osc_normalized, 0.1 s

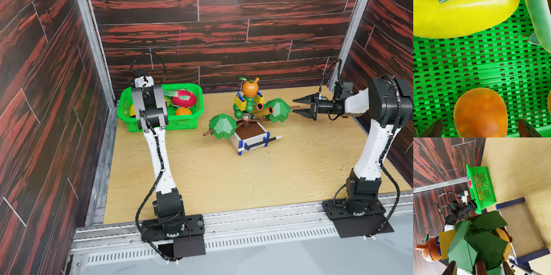R 409 -221 149, 46 86 -21, -28 -9 -96, 40. L 539 356 54, 36 -17 -92, -17 -98 11, 76. Camera -462 256 835, 72 -9 -68, -12 -99 0

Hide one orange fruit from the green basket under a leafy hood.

[0.000, 0.000, 0.000, 0.000, 0.000, 0.000, 0.14, 0.006, -0.005, -0.012, 0.000, 0.000, 0.000, -0.64]
